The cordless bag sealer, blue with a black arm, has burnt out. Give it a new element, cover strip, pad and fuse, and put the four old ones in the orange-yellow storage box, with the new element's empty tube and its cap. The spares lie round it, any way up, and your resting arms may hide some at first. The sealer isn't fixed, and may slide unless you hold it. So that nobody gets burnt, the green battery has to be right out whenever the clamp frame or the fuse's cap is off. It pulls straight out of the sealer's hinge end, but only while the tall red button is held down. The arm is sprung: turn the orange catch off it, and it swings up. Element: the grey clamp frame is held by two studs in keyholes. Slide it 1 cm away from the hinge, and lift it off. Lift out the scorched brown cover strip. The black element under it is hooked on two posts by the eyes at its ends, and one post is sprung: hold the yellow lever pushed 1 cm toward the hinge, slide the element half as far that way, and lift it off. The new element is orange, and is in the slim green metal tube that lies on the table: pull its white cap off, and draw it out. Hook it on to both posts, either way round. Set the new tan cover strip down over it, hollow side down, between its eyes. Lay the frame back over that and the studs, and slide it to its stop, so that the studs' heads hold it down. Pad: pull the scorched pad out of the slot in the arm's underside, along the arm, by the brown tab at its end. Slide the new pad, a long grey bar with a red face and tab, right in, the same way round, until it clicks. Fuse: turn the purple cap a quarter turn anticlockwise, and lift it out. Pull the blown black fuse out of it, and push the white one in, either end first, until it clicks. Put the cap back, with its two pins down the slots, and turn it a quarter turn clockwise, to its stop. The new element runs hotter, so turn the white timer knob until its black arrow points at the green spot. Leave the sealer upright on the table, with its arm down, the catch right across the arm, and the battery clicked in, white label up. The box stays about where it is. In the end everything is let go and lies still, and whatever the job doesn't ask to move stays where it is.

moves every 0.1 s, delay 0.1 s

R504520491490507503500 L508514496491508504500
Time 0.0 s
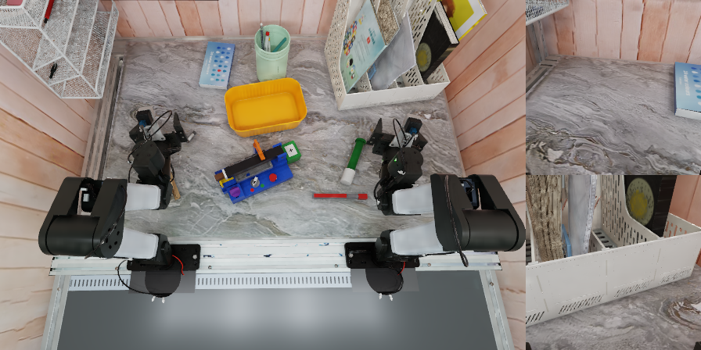C572 R596676346526517595596499474092 L428674355490521597599494512091

R508540482479514505500 L515529492483515509500
R498533479478518510500 L518532484477523514500
R487518479482520513500 L517530477475529518500
R471502482485519516500 L514519473475532521500
R463498481484520517500 L513514471476535523500
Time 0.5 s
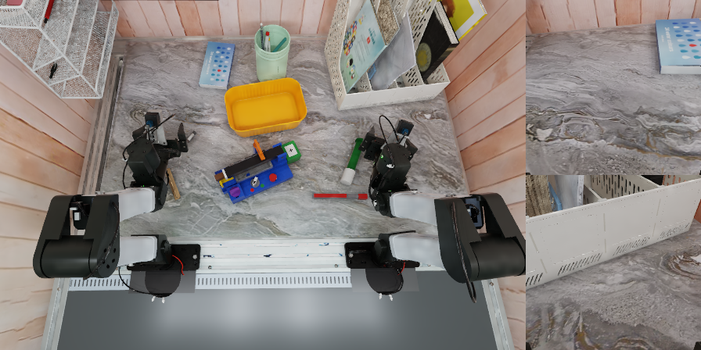C572 R589681342532536587593505464092 L431681350505541591599509491091

R462502476479521515495 L513508472476537524500
R465505470476522513495 L512507471476538524500
R469504468475523511500 L514507468475538524495
R470503468474522510500 L514507465475538523495
R468501470475522510500 L516505463475540521495
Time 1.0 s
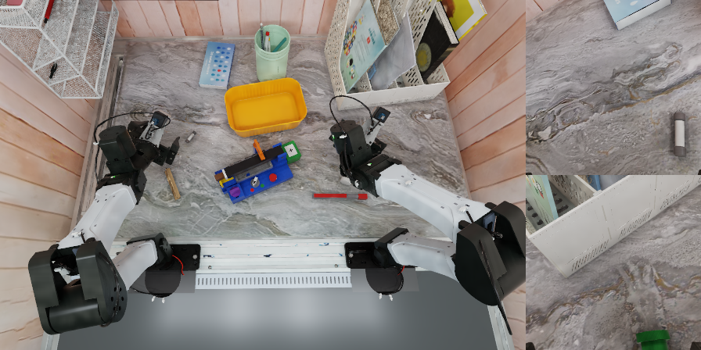C572 R565676340532562572584516448087 L432679343520565573581530451087

R466498471476521511500 L515502462475541520500
R462498471475520512500 L516500461474542516500
R461499471475519513500 L516501459473543513500
R460498470474519513494 L514497458472543507500
R459498470474518513494 L514492457472543503500
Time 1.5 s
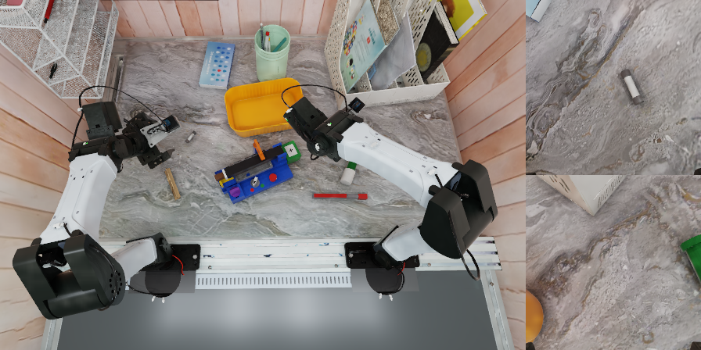C572 R541672338527585545567517428084 L434676334529588537537525410085

R458497469473518512495 L511487462473541499500
R457496468473517512500 L510483466474540497500
R457495471474516512500 L508484475477534496500
R457494473476515511500 L507485480480529496500
R462495479479513509500 L506490480484522497495
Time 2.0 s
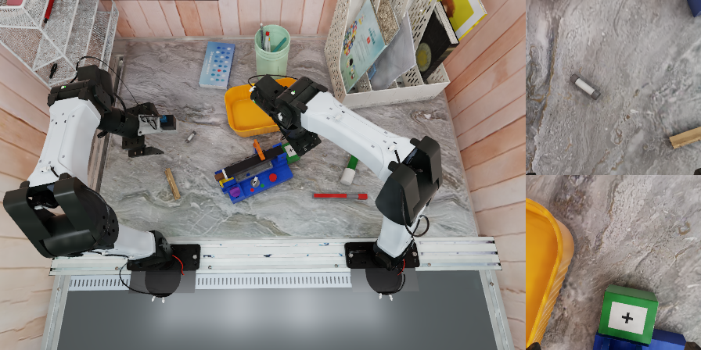C572 R521669335513597522551513415081 L433670333535594506500506400085

R467496483483510507500 L505492480487516498495
R480499483486508504500 L506495479489511498500
R490499483488506501500 L506496482491507498500
R499500483490504498500 L506497484492504497500
R503500486492503497500 L505497486493503497500
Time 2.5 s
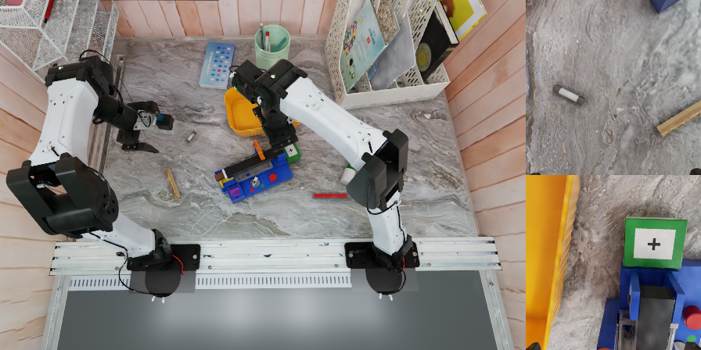C572 R509668335502599510542508409081 L433669331535594495488500401081

R506502487494502496500 L505497488494502498500
R507502489495501495500 L504497489494502498500
R507502490496500495500 L504497490495501498500
R507502490496500495500 L503498492496501498500
R506501492497500496500 L503499494497501499500
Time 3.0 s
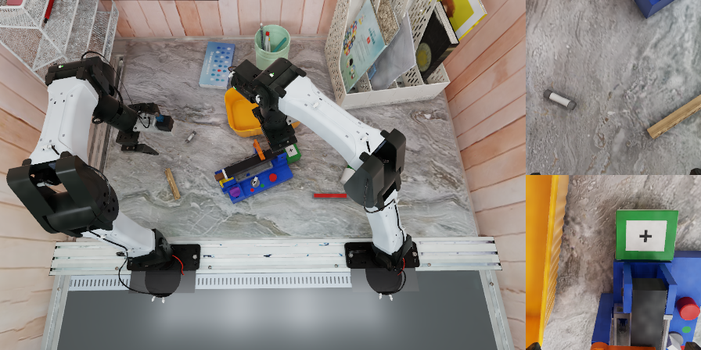C572 R509668333503600506541505409081 L433669328536593491486496401081

R504501495498500497500 L502499497
R502500498
hold
hold
hold
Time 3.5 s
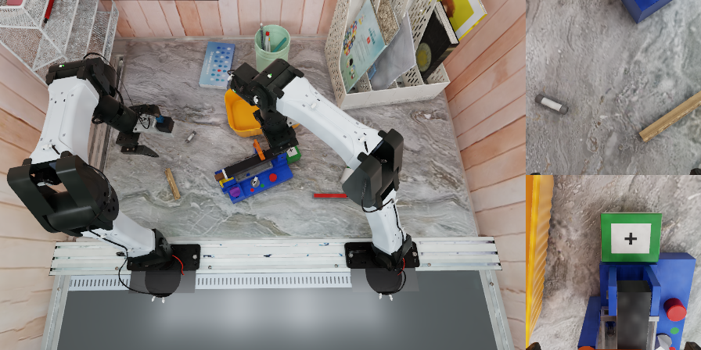C572 R510668331506600504541501409081 L434668327536593489485494401081

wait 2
R496504503503500502500
R493509506505500505500
R498520500503500503494
R504522494503500503494
R505516494503500503491
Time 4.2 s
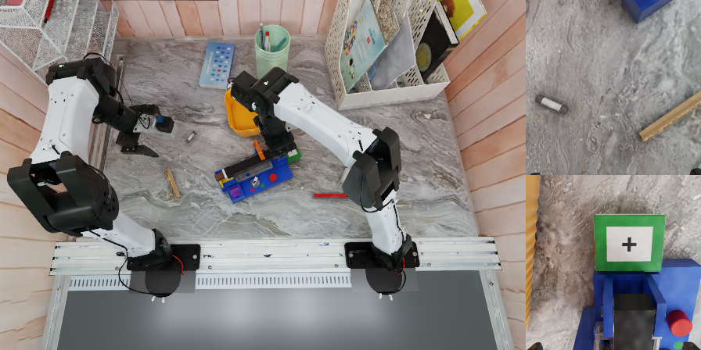C572 R511678330509600501541498409076 L434668327536593489485494401081

R503511497504501504494
R499507503505501505500
R500506503504501504500
R499502504504500504494
R499498504504500504493
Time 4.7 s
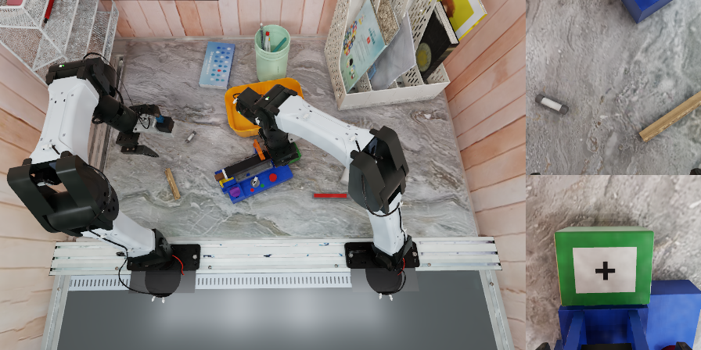C572 R513685328509600501541497409068 L434668327536593489485494401081

R500495504504500504487
R500492503504500504490
R501490503504500504495
R501489503503500503500
R501489503503500503500
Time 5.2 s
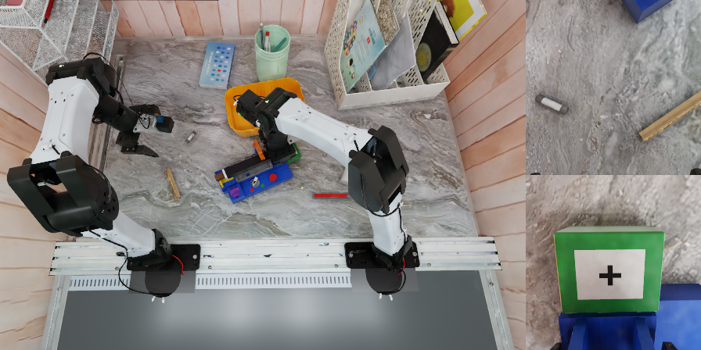C572 R513687328508600502541498409055 L434668327536593489485494401081

R501489503503500503500
R501490502503500503492
R502493502502500502492
R501499501501500500484
R501502501500500499484
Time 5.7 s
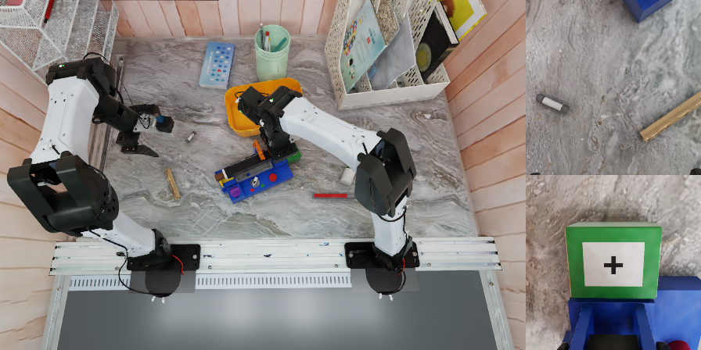C572 R512683328505600505541503409044 L434668327536593489485494401081

R501503500499500499484
R501503501499500499492
R501503500499500499492
R498502500500490499492
R495501500499480499490
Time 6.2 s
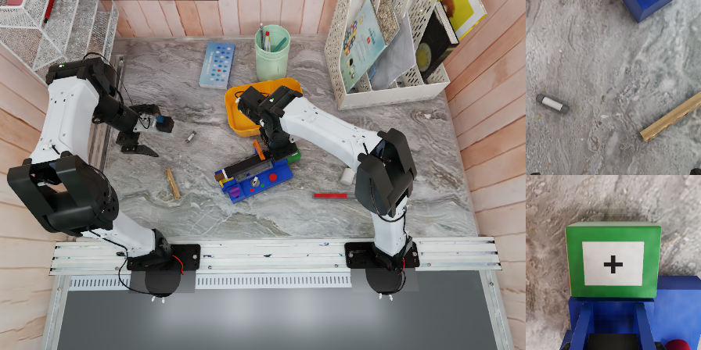C572 R512683328505600505541503409044 L434668327536593489485494401081

R493501500500472498490
R492500500500468498490
R489500498500465499490
R485500497499463499490
R482500495499460499490
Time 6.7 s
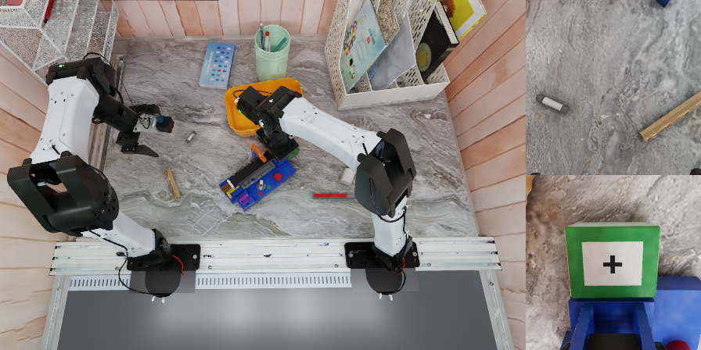C572 R511683329504600507567502426044 L434668327536593489485494401081

R479500494499459499490
R476500492499457499490
R474500491499456500490
R473500490498456500490
R473500489498456500490
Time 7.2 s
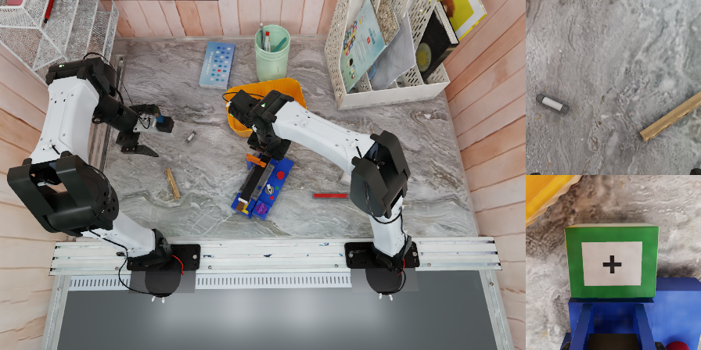C572 R506683329502599510593502463044 L434668327536593489485494401081

R472499489498456500490
R471499488497456500490
R471500487497456500490
R472500486497456500490
R474500485497456499490
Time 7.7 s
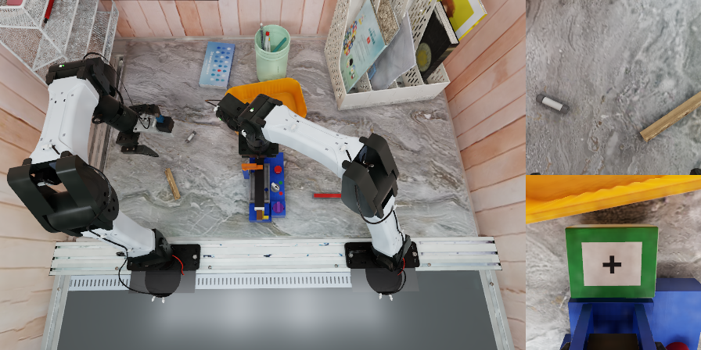C572 R496683329497599511599501514044 L434668327536593489485494401081

R475499485497456499490
R476499484497456499490
R478500483496456499490
R479500483496456498490
R480500483496456498490
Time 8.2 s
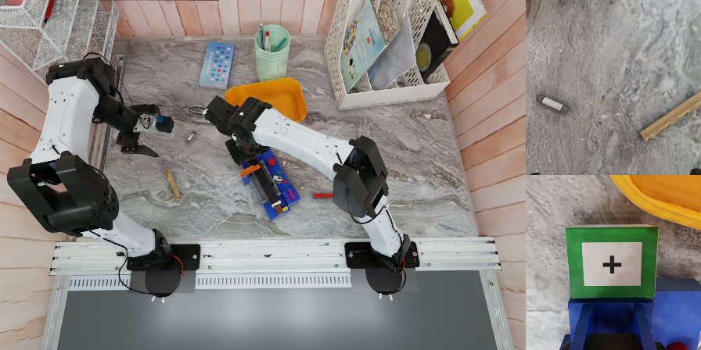C572 R489683328493599510584500555044 L434668327536593489485494401081

R484500483497457498490
R487500482497458497490
R490500483497461497490
R491499485498463497490
R495499487498466497490
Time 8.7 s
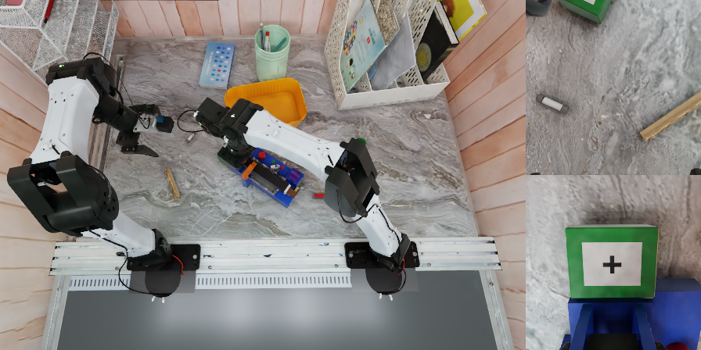C572 R483683325490599506552500586044 L434668327536593489485494401081

R496500488498468497490
R497500489498472497490
R497500489498476498490
R498501491498483498490
R498503492498488498490
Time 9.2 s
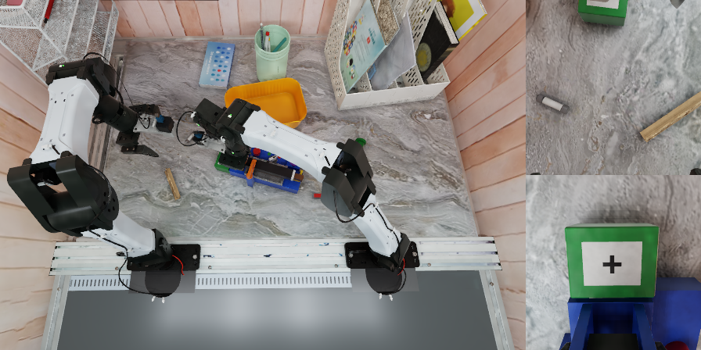C572 R481683323490599502526500597044 L434668327536593489485494401081

R498502493498492499490
R498502493498494499490
R498502494498495499490
R498503494498495499490
R498503494498495499490
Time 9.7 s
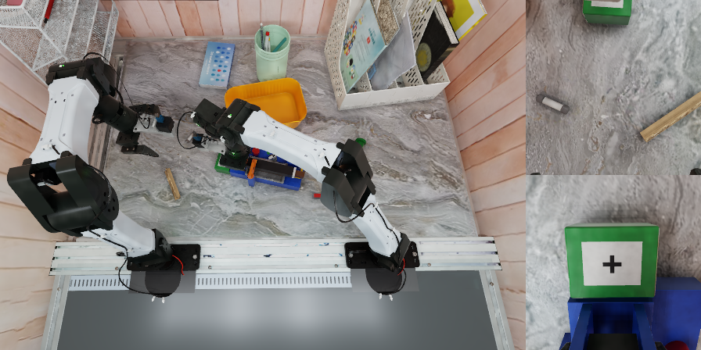C572 R481683323490600502523500597044 L434668327536593489485494401081

R498502494498496499490
R498502495498497499490
R499502495
R499502496
R499502497
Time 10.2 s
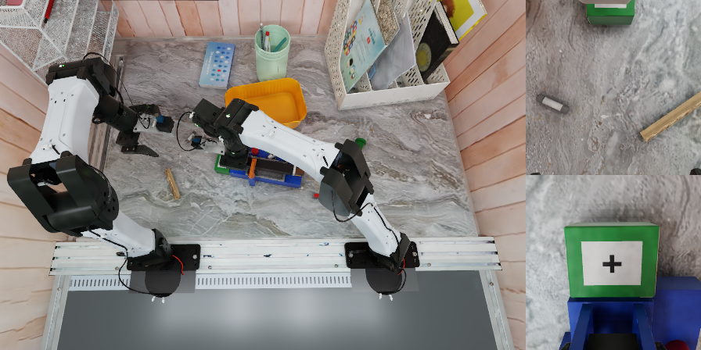C572 R481683323491600501518500598044 L434668327536593489485494401081

R500502497
R500502497
R500502497
R500502497
R500502497
R500502497
R500502497
R500502497
R500502498
R500502498
R500502498499501500520
R500502498499501500520
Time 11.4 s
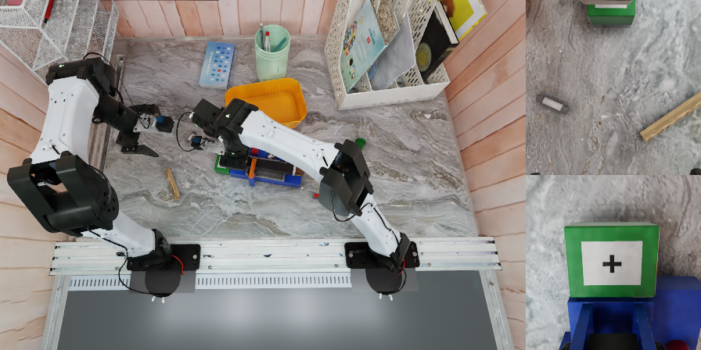C572 R481683322492600501519501598048 L434668327536593489485494401081

R500502499500501500515
R500500507
R500499508
R499498508
R505493504500500500500
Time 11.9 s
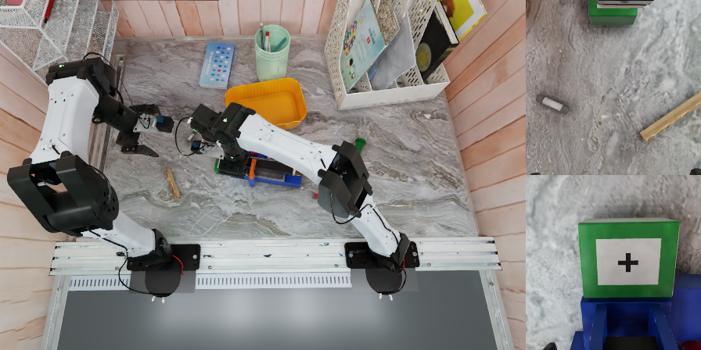C572 R481684320493600499519502598063 L434668327536593489485494401081

R510487500498500497500
R507473501498505501500
R502459504499510505500
R511454508497521507492 L506501502501498498500
R522453511494529508492 L511502504502497496500
R533456515492537508484 L526505504502496493500
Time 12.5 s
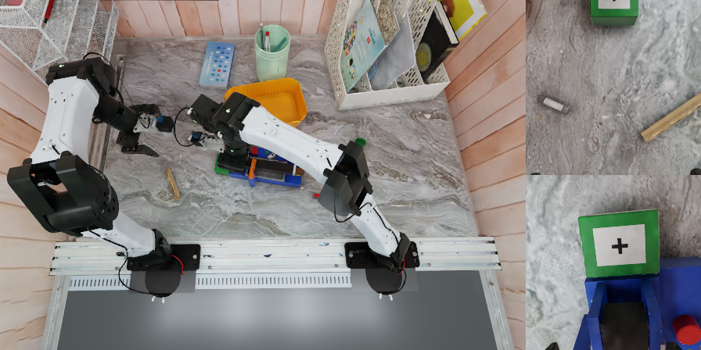C572 R484677321491599495533508594056 L435668328537592491486496401081

R536452518493542509484 L538507502501495491500
R527458518495545510484 L552509496500497489500
R517466516496546511484 L559508492501498488500
R506481514496546510484 L555507488501499490500
R497490513496545509488 L549506487501500491500
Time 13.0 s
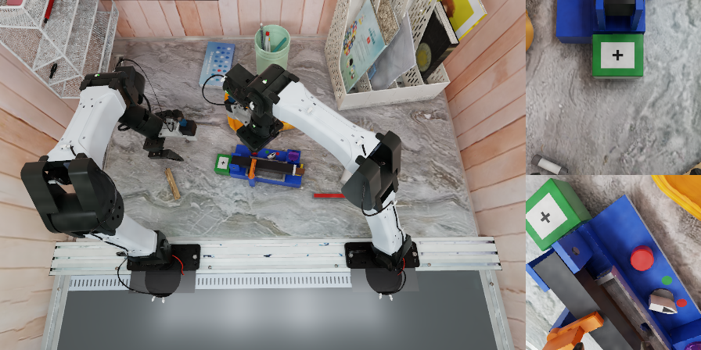C572 R497669328482598491577519561026 L454674324547587486484493402081

R491494515498546509487 L534502493501498493500
R490495517498546508491 L524500497501498494500
R492494517499545508491 L513498501502497496500
R493492518500543507494 L506497500502497497500
R495492516502536506494 L502497499502498498500
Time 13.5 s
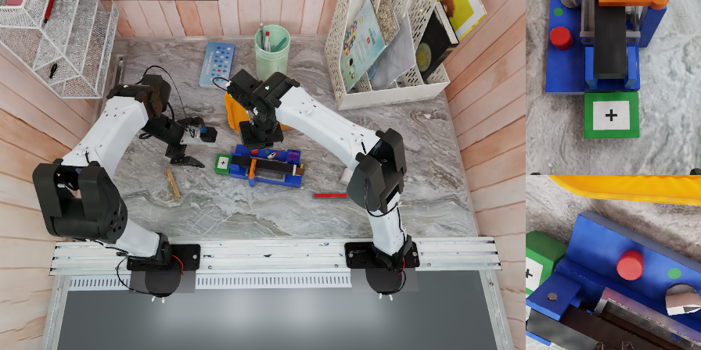C572 R496676329478597493597523512007 L463676323552584485483493402081

R496490516503531506500 L501496498
R497487515505523505496 L501496498
R497483515506517505500 L501496498
R497479514507511505500 L501497498
R499479513508507504500
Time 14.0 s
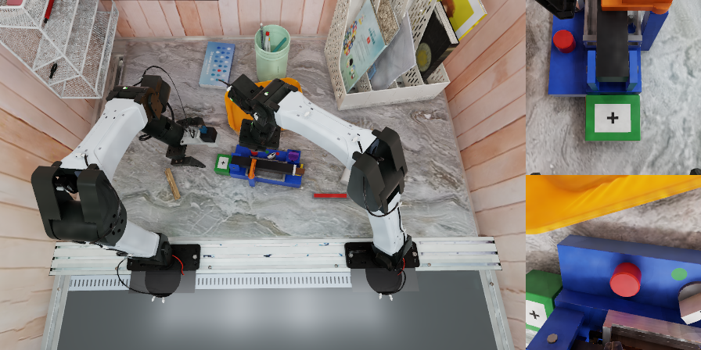C572 R494679330475597496596524485000 L464675322553583487484495401081

R500480512508504503500
R501480511508502503500
R502480510508502503500
R502480510508501503500
R502482509507501503500
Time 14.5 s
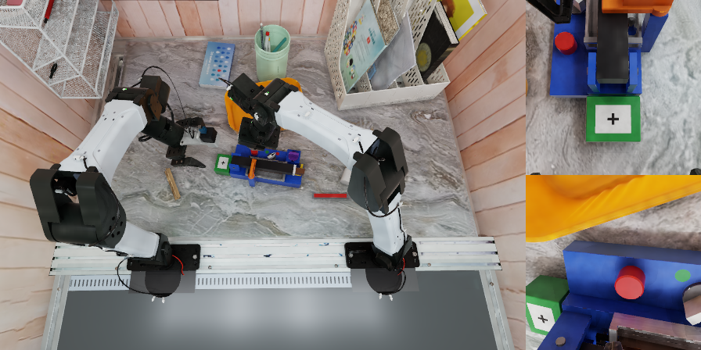C572 R494676331473596500595526483000 L464675322554583487484495401081

R501487507505501502500
R500495504
R500501501
R499502500
R499502500
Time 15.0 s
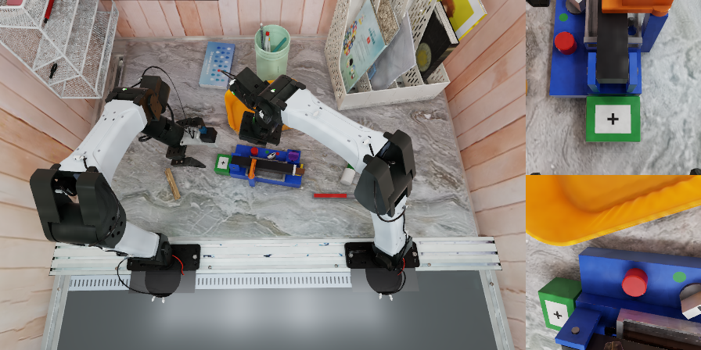C572 R495674333472596504595528483000 L464675322554583487484495401081

R499502500
R499502500
R499502500
R499502500
R499502500
R499502500
hold
R496507504501500501500 L502504505503501497500
R492512508503500503500 L504507510505501494500
R493524508502500502500 L504521512504501491500
R498536506 L503532512503501489500
R501540502499499498500 L502544510500500489500
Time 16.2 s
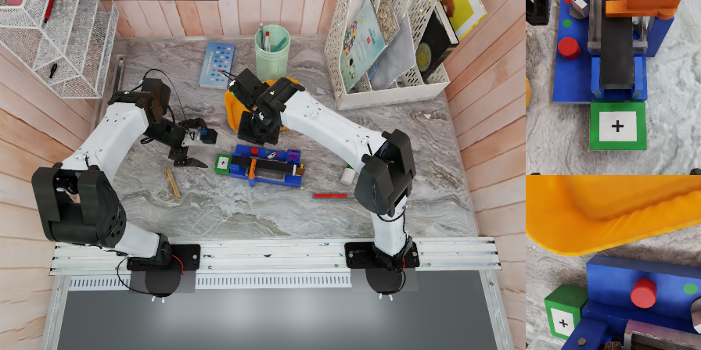C572 R493677334470595506594531484000 L465679323559580488484497401081

R503541500498499498500 L503547509499499490500
R501529500 L504532509502500493500
R501522500 L510523506503501495500
R499517501 L515519502502502496500
R500520500 L516518498500502497500
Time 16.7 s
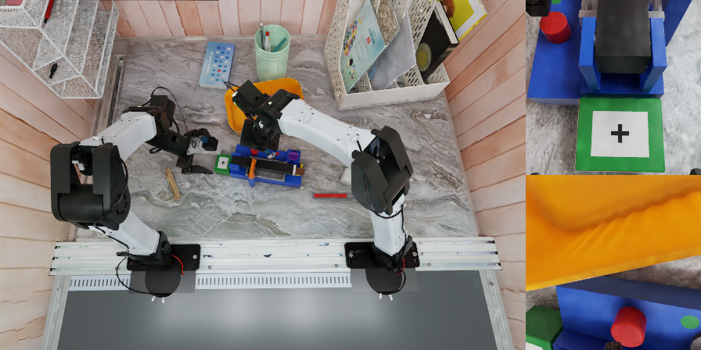C572 R494686334471595506594530483000 L467692323565575487485497401081

R502522499 L515517497
R502519498 L511513499
R502515498 L508511501
R502511499 L506508501498500500492
R502511498498499498500 L504506501498500500492
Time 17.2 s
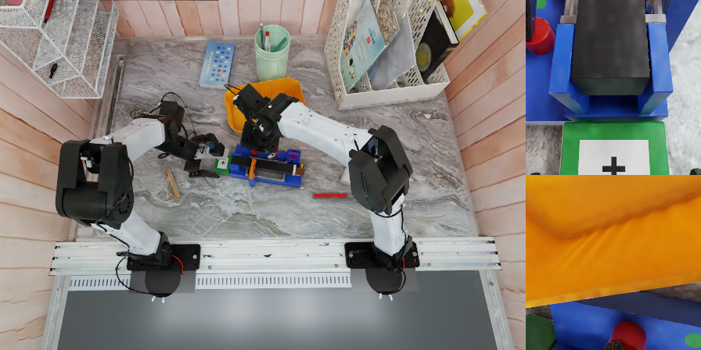C572 R494689335470595506594530483000 L471696321566574486483497402077

R503511498498499498500 L502505501498500500493
R503511497498499498500 L501505502
R503510497498499498500 L501505502
R503509497498499498500 L501505502
R503507497 L501503502
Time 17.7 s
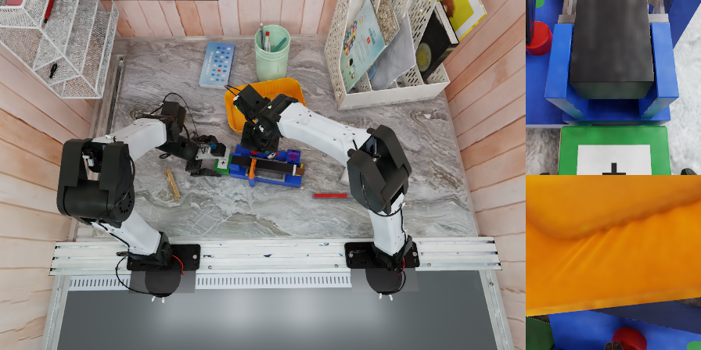C572 R494690335470595505594530484000 L471697321565574485483495402071

R503505497 L501501502
R503505497 L501499502501500499492
R503505498 L501499502501500499492
R502505498 L501499502500500499484
R502504498 L501499501500500500484
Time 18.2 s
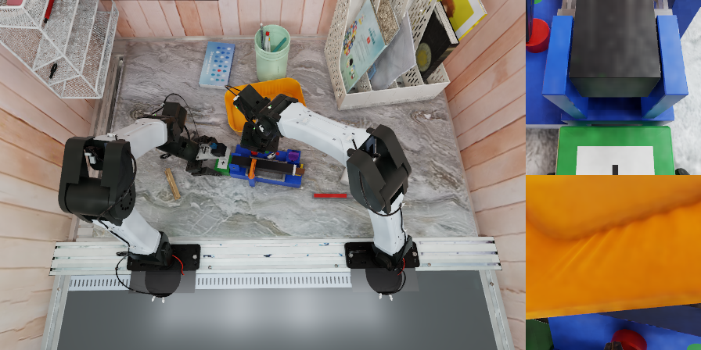C572 R494690335470595505594530484000 L471697322566574485483495402058

R502504499 L500499500500500500484
R502504499 L500499500500500500484
R502504499 L500499500500500500492
R502504499 L500499500500500500492
R502504499 L500498500501500503492
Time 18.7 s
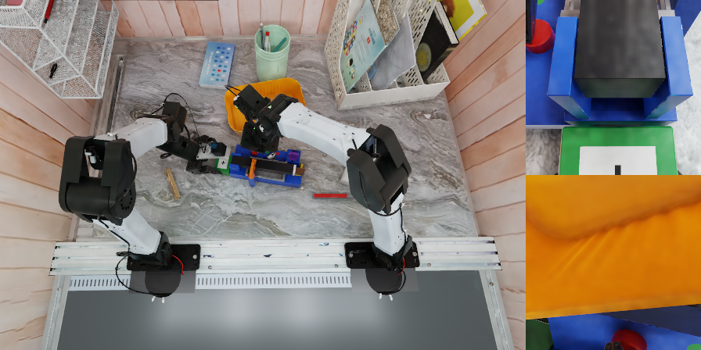C572 R494690335470595505594530484000 L471697322566574485483495402056

R502504499 L500497500501500506490
R501504499 L497497500501500506490
R502504499 L494497501502500506490
R502504499 L490498499502501504490
R501504499 L487498497501502504490
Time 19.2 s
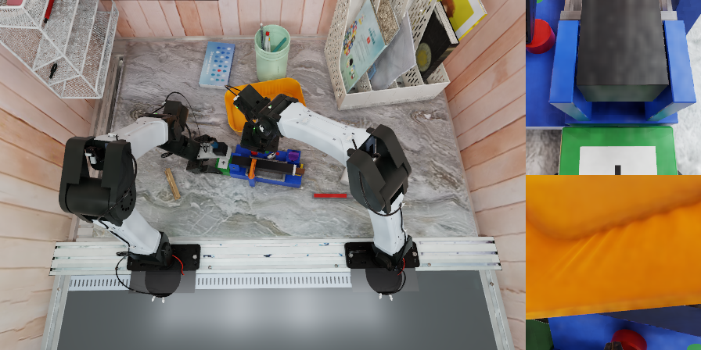C572 R494690335470595505594530484000 L472697322564575484483494402056

R502504499 L481498498501502504490
R502504499 L477498499501502503490
R501504499 L476498499501502503490
R502504499 L479499499500501502490
R502504499 L484499499
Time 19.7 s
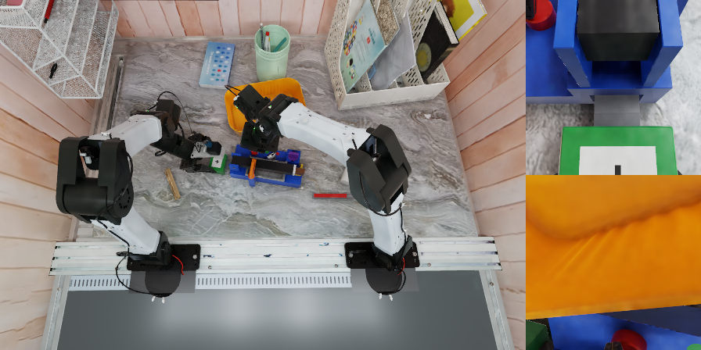C572 R494690335470595505594530484000 L466697323562577485482495402056

R502504499 L486499499
R502504499 L487500499
R502504499 L487501498499500501490
R502504499 L486502498
R502504499 L489502497
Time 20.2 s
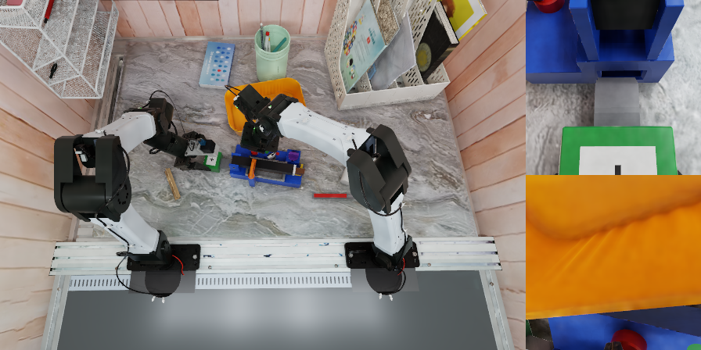C572 R494690335470595505594530484000 L462696324563577487483496401056

R502504499 L492501497
R502504499 L494501496
R502504499 L495501496
R502504499 L495501496
R502504499 L495501495
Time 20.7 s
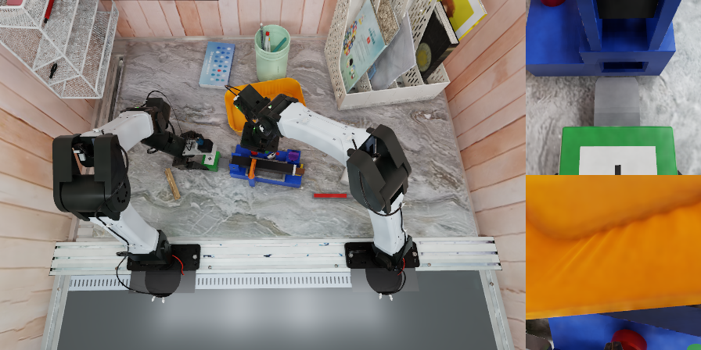C572 R494690335470595505594530484000 L461696325563577486483496401056

R502504499 L495501496
R502504499 L496502497
R502504499 L498501498
R502504499
R502504499
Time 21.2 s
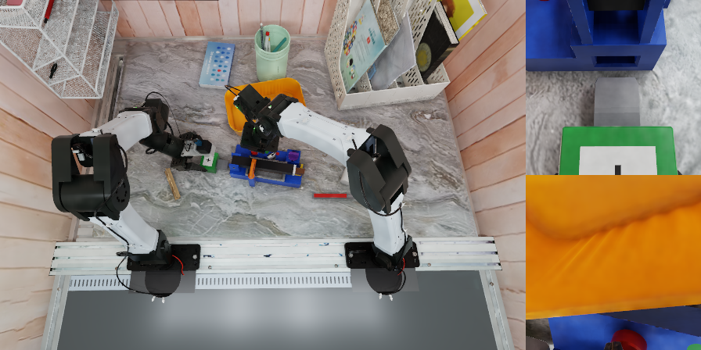C572 R494690335470595505594530484000 L460696323562577485483495402056

R502504499
R502504499
R502504499
R503500497499500497500 L498500505500494501490
R505496496498500497500 L496500510500488501490
R509490492496500495500 L491498513500479500490
R515485488495500493500 L486495514500471500490
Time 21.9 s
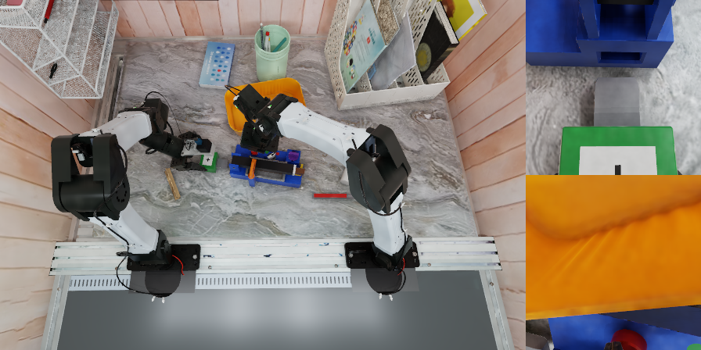C572 R494690335471595504594530484000 L459697325562578488490493401056

R526471486495500490514 L482489511503466499490
R535458486496499488509 L480485511506465499490
R549447488499500486524 L483491508506470499490
R559438492502500486516 L486497507505476499490
R557436499507501491527 L492505507503485499490
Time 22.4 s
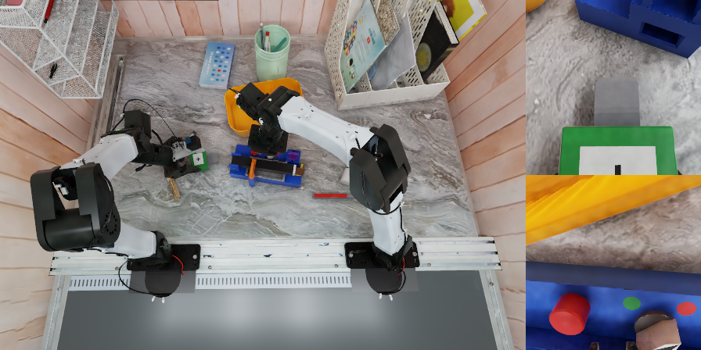C572 R506686329489599494598510483025 L453695324562578512527493404056

R552435505511501495518 L495509506502491499490
R541462501509500497512 L497506508504495500521
R535491493505499495500 L498503508504497500521
R521500492503499496500 L499502506503497500515
R507492500505499500500 L499502505502498500500
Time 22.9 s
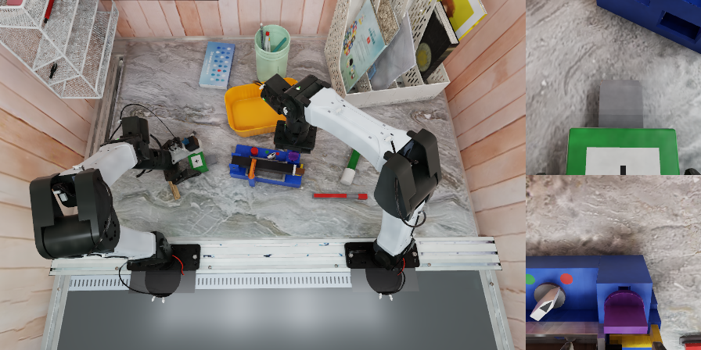C572 R524681326502600493598497482044 L452697325561578515533493406075

R496479509508500505500 L499502504
R495477510509500506500 L499502503
R495477508508500506500 L495497496500499500500
R495477508508500505500 L491492489498500499500
R496478507507501505500 L487485492500500500500
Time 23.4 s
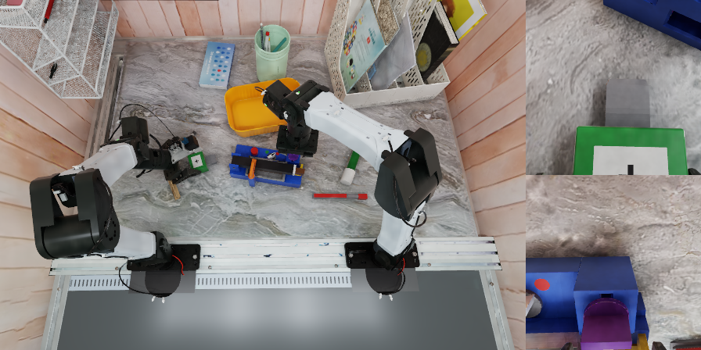C572 R524681327501600495599498483044 L450698325561578517535493407075

R497481506506501504500 L486478496502501500500
R497487504504501503500 L491479501504502500500
R498494503 L496484502504503500500
L501490499503503500500
L502491499503503499500
